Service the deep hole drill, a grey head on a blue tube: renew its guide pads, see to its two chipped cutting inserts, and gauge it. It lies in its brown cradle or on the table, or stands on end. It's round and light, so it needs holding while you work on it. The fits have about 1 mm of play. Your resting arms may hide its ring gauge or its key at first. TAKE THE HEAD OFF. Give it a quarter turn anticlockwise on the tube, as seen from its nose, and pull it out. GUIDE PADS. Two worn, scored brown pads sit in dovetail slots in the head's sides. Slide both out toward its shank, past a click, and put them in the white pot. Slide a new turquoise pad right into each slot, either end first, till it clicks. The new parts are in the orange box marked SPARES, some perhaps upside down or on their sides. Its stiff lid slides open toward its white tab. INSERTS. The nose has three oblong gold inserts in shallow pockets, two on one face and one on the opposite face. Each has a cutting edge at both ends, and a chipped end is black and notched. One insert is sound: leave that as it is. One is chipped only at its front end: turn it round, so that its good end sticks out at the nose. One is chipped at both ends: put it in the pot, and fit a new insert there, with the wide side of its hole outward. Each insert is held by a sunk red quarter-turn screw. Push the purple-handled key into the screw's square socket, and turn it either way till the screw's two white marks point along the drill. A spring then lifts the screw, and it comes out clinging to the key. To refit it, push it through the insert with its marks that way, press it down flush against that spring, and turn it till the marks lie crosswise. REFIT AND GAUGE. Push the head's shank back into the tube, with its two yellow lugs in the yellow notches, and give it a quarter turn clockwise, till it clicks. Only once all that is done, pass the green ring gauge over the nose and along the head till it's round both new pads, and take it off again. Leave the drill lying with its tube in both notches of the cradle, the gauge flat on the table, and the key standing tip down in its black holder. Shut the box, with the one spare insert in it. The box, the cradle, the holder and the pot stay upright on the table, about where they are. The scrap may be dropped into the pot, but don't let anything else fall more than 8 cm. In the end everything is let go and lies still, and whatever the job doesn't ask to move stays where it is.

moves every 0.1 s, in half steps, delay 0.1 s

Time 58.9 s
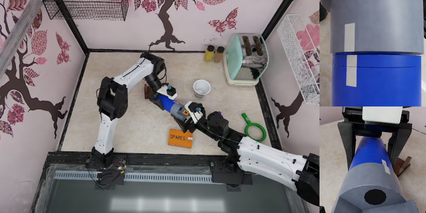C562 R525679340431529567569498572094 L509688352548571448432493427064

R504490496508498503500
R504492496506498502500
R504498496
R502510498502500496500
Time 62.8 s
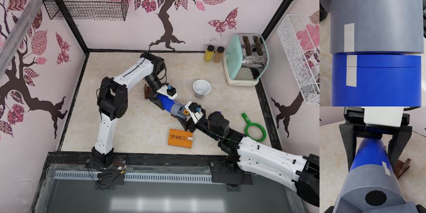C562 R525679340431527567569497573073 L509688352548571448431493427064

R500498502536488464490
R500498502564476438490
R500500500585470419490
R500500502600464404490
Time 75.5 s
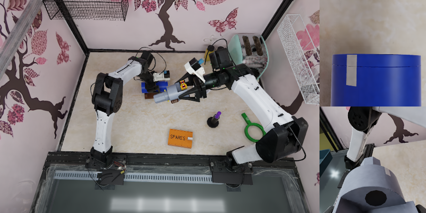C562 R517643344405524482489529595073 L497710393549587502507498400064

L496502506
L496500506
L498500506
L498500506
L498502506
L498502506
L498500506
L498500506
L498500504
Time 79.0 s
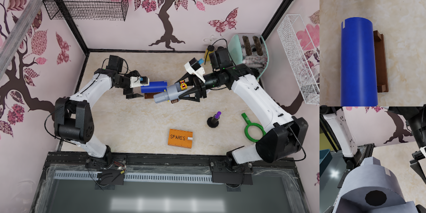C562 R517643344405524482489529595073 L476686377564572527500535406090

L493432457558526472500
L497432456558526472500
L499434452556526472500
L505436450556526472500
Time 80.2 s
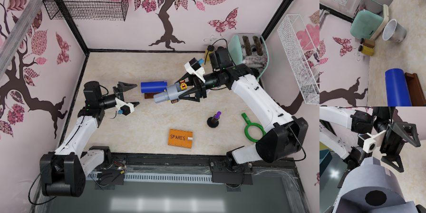C562 R517643344405524482489529595073 L474666355590517540503589455090

L532432438552522473500
L538430436554522475500
L538428436554520475500
L527440452541512481500
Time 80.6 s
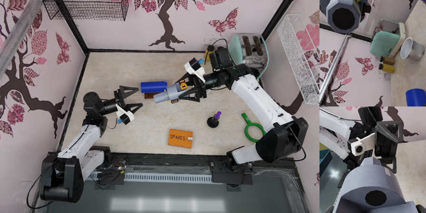C562 R517643344405524482489529595073 L479659347595498532511596476090

L523450459535508482500
L520458467529506482500
L520468469525504484500
L513474479519500485500
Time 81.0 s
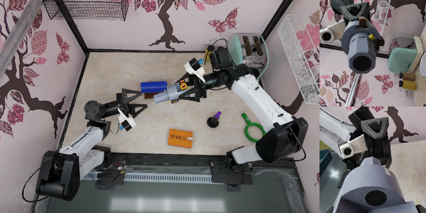C562 R517643344405524482489529595073 L484653340597486522516598492090

L509478479517498487500
L507488482511498489500
L505498484505498490500
L503500490503496492500
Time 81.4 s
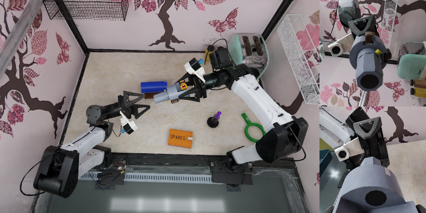C562 R517643344405524482489529595073 L486651337597481518520598500090

L500498494501496492500
L498498500498494494500
L498494504498494494500
L498490506498496496500
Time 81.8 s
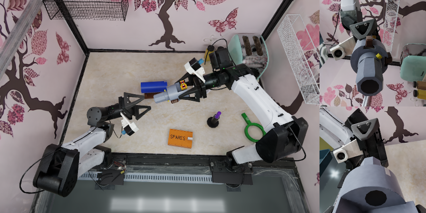C562 R517643344405524482489529595073 L487651336596479517521598502090

L498486506500496496500
L500486506
L500488506
L498490506
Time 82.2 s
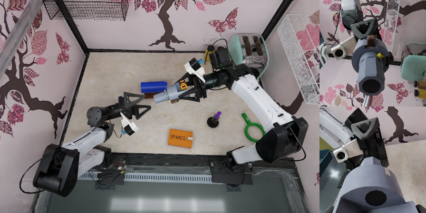C562 R517643344405524482489529595073 L487650336596478517521598503090

L498492506
L498492506
L498492504
L498492504
L498492504
L500494502
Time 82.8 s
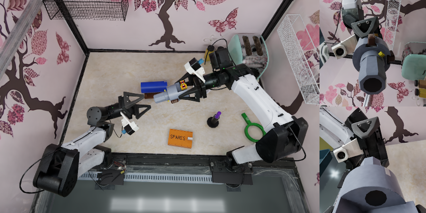C562 R517643344405524482489529595073 L487650336596478518522598503090

L500494500
L500496498
hold
hold
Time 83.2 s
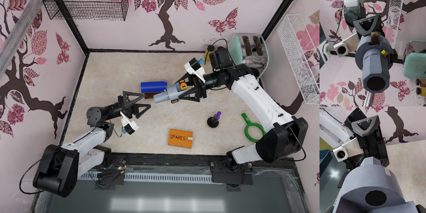C562 R517643344405524482489529595073 L486649337595477519523597503090

hold
hold
L504502500498500500469
L506502500498502498469
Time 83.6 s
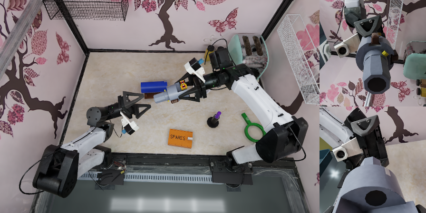C562 R517643344405524482489529595073 L486649336595477519523597503082

L516500503496502498484
L524500508496502496500
L533494510
L537492514
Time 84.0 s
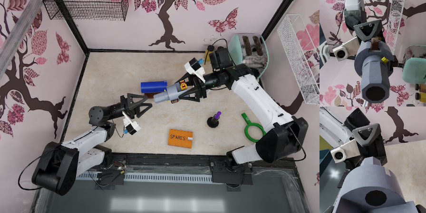C562 R517643344405524482489529595073 L490649336596476517524597500059

L525492514
L523496516502494500500
L523504518500494502500
L527504516
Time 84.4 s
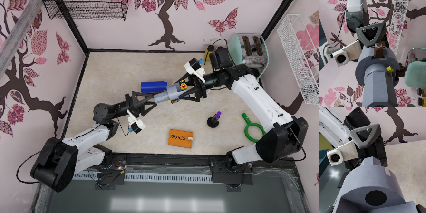C562 R517643344405524482489529595073 L495647337595474516526597499059

L519502515502494502500
L517504513502494502500
L515504511
L517504511
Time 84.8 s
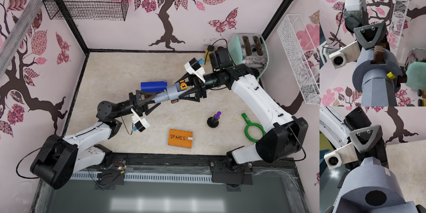C562 R517643344405524482489529595073 L498646338595475517526597499059

L515502511
L511504511
L509504509
L508506507
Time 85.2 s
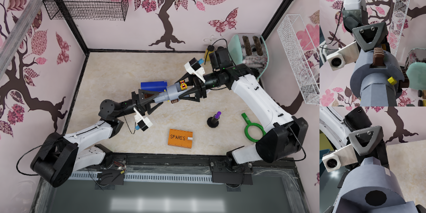C562 R517643344405524482489529595073 L500646339595475517526597499059

L506504504
L502506504
L502504504
L502504502
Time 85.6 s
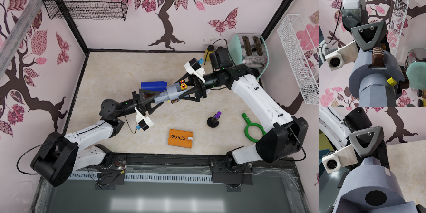C562 R517643344405524482489529595073 L501646339595475518526597499059

L502506502
L502504502
hold
hold
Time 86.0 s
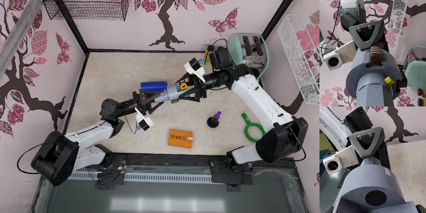C562 R517643344405524482489529595073 L501647339595476518525597500059

hold
hold
L500500500500500500460
L500500500500500500460
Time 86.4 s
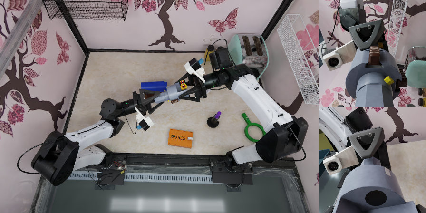C562 R517643344405524482489529595073 L501647339595476518525597500049

L500500500500500500461
L500500500500500500467
L500500500500500500467
L500500500500500500467
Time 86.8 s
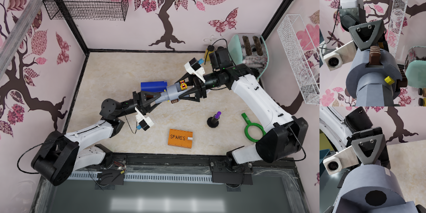C562 R517643344405524482489529595073 L501646339595476518525597501034

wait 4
R500500500500500500522
R500500500500500500522
R500500500500500500520
L496488496506500496490
